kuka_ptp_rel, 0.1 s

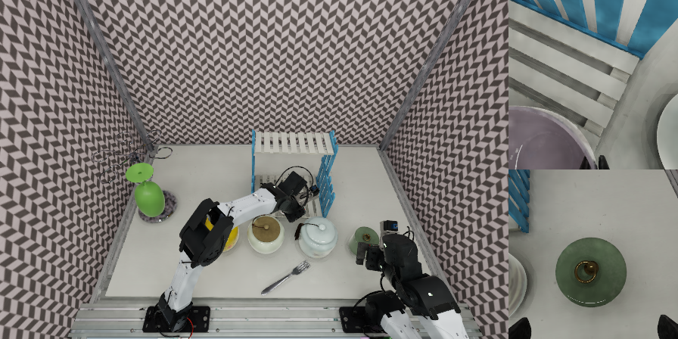R joints 12 21 31 -57 17 15, 173 -314 136, 71 -14 -69, -15 -99 5, 94. L joints -48 122 95 -31 5 16, 347 -100 67, 28 -46 -84, -90 -43 -7, 8. Camera -130 65 882, 64 0 -77, 0 -100 0

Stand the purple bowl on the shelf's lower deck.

R: GRIP(94.4)
L: GRIP(0.0)
